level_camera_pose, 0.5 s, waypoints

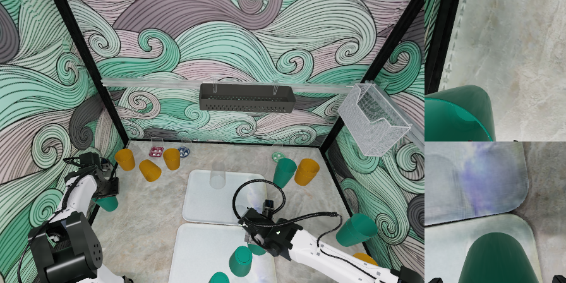R 188 751 262, 11 89 44, 98 -2 -22, 78. L -409 740 419, -11 93 34, 97 3 22, 27. Camera 852, 1 72 69, 100 -1 0
R547688316511589544598498478078 L398685355489593534597503522027

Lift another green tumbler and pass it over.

R546672316506589545598503479079 L397688357489593534597504522007
